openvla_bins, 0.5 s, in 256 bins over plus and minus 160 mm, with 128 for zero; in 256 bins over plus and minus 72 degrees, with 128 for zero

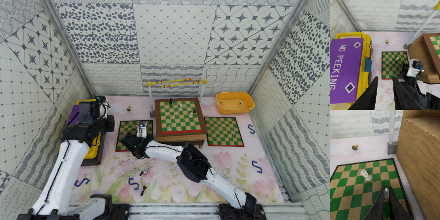R -122 139 964, 7 -35 93, 99 10 -4, 8. L -260 48 741, 0 -11 99, 100 1 0, 29. Camera 879, 1 -63 -78

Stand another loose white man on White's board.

128 128 128 128 128 128 0 128 128 128 128 128 128 91
